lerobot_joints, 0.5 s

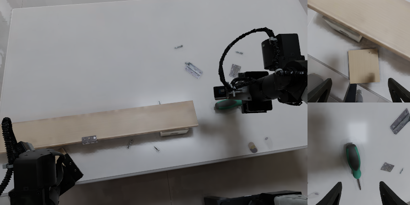R joints -3 87 57 -45 -2 -89, 312 -259 94, 27 2 -96, 96 -6 27, 63. L joints -4 36 21 -50 -16 -30, 159 286 65, 42 25 -87, 50 -86 -1, 94. Camera 97 58 641, 37 -10 -92, -12 -99 5
{"right_j1.pos": -2.6, "right_j2.pos": 86.5, "right_j3.pos": 57.4, "right_j4.pos": -45.2, "right_j5.pos": -1.8, "right_j6.pos": -89.2, "right_grip.pos": 67, "left_j1.pos": -3.7, "left_j2.pos": 36.4, "left_j3.pos": 20.9, "left_j4.pos": -50.1, "left_j5.pos": -16.2, "left_j6.pos": -30.2, "left_grip.pos": 100}

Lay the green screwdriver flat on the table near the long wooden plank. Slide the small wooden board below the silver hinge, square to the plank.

{"right_j1.pos": -1.6, "right_j2.pos": 87.8, "right_j3.pos": 53.5, "right_j4.pos": -39.5, "right_j5.pos": -1.0, "right_j6.pos": -96.1, "right_grip.pos": 66, "left_j1.pos": -7.4, "left_j2.pos": 36.1, "left_j3.pos": 16.6, "left_j4.pos": -45.1, "left_j5.pos": -20.4, "left_j6.pos": -36.3, "left_grip.pos": 100}
